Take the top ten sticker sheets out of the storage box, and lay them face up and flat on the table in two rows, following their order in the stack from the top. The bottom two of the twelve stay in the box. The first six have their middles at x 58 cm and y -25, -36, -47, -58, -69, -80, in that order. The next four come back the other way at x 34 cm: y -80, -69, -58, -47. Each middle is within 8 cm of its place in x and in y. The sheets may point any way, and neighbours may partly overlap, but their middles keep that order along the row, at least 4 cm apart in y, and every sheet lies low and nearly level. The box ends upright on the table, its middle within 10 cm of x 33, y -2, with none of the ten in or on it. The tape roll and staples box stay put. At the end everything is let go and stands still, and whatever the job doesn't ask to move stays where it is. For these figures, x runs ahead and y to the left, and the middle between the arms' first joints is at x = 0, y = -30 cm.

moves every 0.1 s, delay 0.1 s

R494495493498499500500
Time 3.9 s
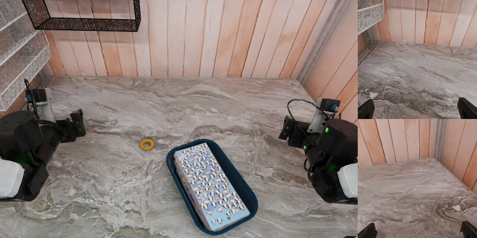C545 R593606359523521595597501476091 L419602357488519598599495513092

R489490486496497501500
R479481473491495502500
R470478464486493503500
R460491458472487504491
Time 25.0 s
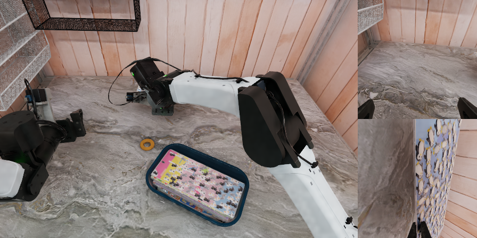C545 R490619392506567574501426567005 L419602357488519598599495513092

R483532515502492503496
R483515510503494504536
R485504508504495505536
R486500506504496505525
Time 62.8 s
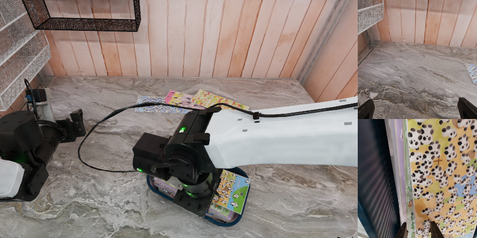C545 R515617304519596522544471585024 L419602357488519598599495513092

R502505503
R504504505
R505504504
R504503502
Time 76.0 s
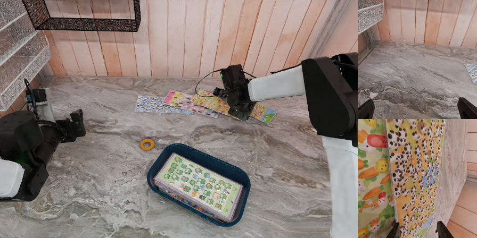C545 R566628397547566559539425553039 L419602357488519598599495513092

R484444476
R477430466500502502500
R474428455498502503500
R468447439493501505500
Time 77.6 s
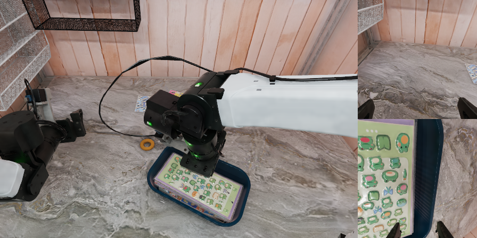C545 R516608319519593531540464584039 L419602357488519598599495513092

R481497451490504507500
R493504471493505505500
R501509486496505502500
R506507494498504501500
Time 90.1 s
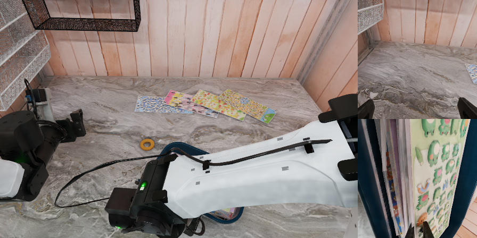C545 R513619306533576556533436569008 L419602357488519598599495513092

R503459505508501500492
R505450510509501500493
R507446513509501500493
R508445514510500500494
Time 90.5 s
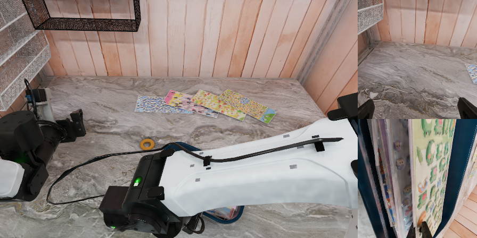C545 R512613306535574557532433567006 L419602357488519598599495513092

R508456512509500501494
R507467508507500500494
R505475505506500500494
R502478505505500501494
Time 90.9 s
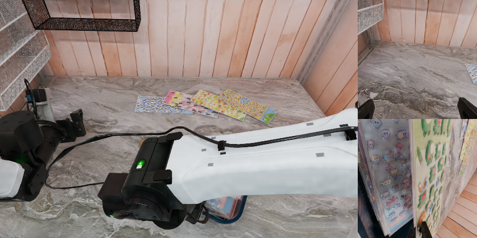C545 R514606308535572559532431565006 L419602357488519598599495513092

R501479505506500502495
R500480505506500502495
R501482504505500503495
R501487502504500503495
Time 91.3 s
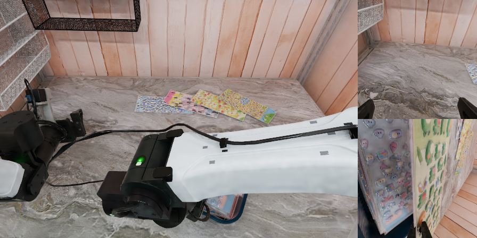C545 R514603309536571561531429564006 L419602357488519598599495513092

R500492501
R499498500
R499502500
R499503499
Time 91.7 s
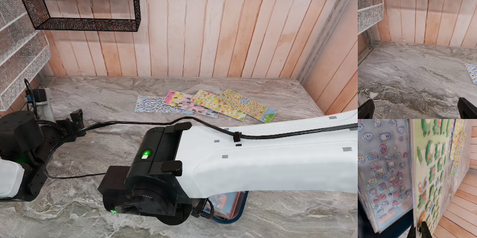C545 R514600309534570563533428561006 L419602357488519598599495513092

R499503499
R499503500
R499503500
R499503500
R499503499
R499503500
R499503500
R497509498498500500495
R495516495496500501495
R492527492494501502495
R491537489491501502495
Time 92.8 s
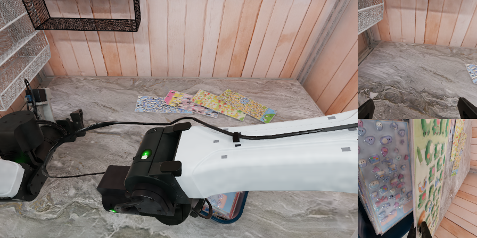C545 R513601309533570563535429561006 L419602357488519598599495513092

R493542489489500502495
R494541489488500504495
R496534491488500504495
R496529492489499504495
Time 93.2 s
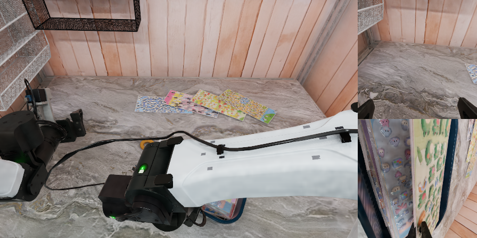C545 R512610307531576558537434566005 L419602357488519598599495513092

R497521495491499503495
R497517494492500503495
R496513494494500503495
R497512494494500503495
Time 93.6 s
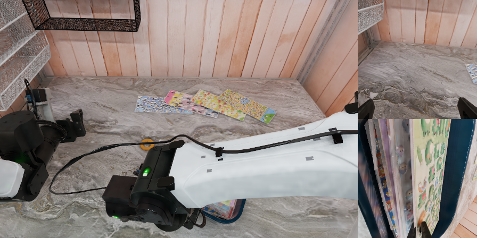C545 R512614307530578556536437568005 L419602357488519598599495513092

R497511494494500503535
R497510494494501503535
R498507496495500502525
R501502498
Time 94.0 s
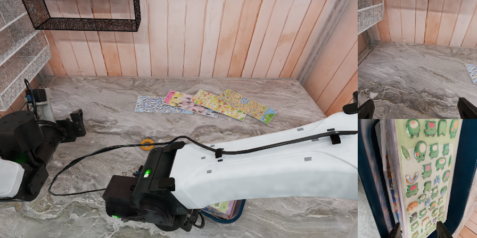C545 R511616306528580553538440570038 L419602357488519598599495513092

R501502497
R500501497
R501501497
R501501498
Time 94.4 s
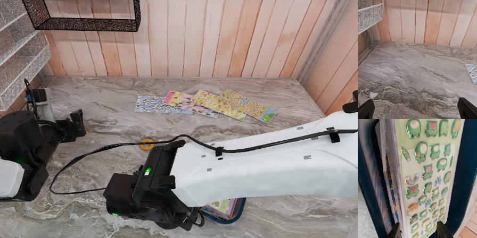C545 R511616306528581552538441571039 L419602357488519598599495513092

R501501498
hold
hold
hold
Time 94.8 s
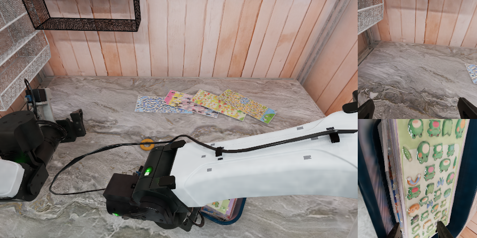C545 R510616306528581551539442572039 L419602357488519598599495513092

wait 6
R500490498
R499482496
R500475498493501503500
R498469501486501508500
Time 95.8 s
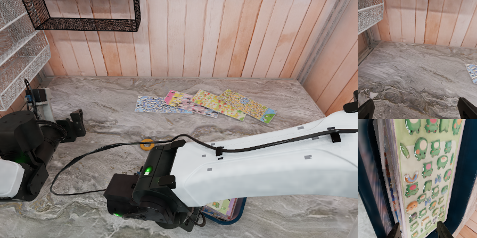C545 R511616305529582549538443573039 L419602357488519598599495513092

R499466505479501513510
R502467509473500515510
R502481507475498512508
R500495502478496510500
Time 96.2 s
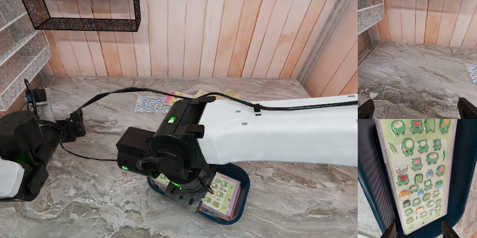C545 R512608307520593529548465580049 L419602357488519598599495513092

R498507498486495506500
R495512497493495504500
R495510499498496502500
R494504502500497502500
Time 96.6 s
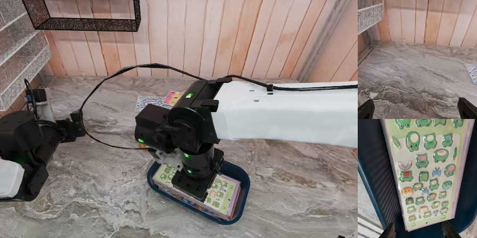C545 R513610307515598514548480585051 L419602357488519598599495513092

R493499505502498502500
R495499505502498502500
R496498505502499501500
R496498505
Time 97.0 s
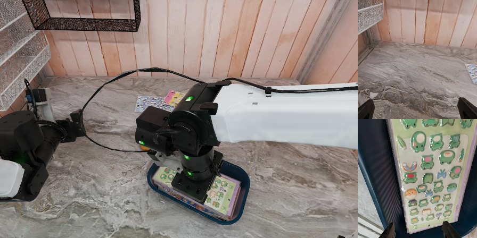C545 R513611306514598513547482586051 L419602357488519598599495513092

R497498504
R497498504
R497498504
R498498504
R498499503
R498499502
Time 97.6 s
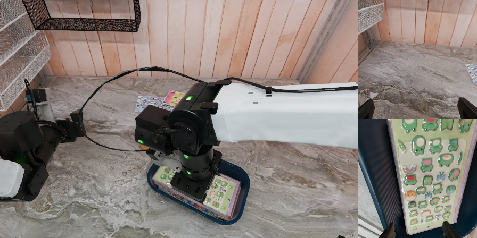C545 R512610307513598514547482586051 L419602357488519598599495513092

hold
hold
R501502500
R501502500
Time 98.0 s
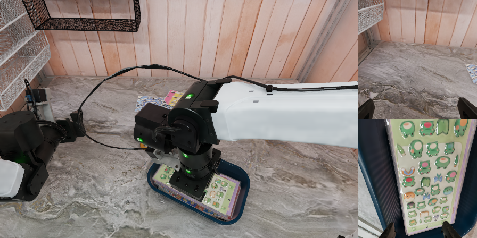C545 R512610308512598515547481586051 L419602357488519598599495513092

R501502500
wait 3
R502506499500499500500
R503512498500498500500
R504521497500497500500
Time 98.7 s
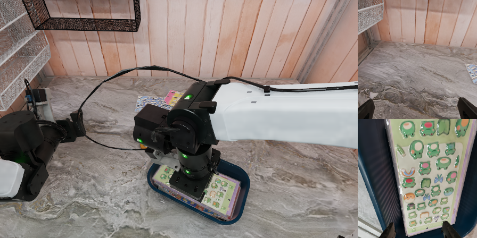C545 R511611308512598515547481586051 L419602357488519598599495513092

R506527496500496500500
R504526497500496501500
R502523500501497502500
R499517501501498502500
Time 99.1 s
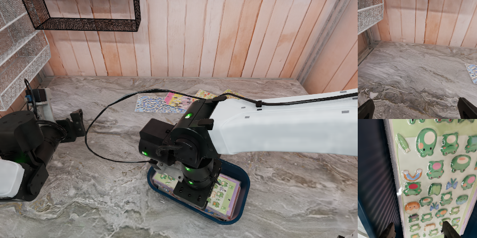C545 R514618306514598514544481588051 L419602357488519598599495513092

R499514501
R499510501
R501508500
R503506499
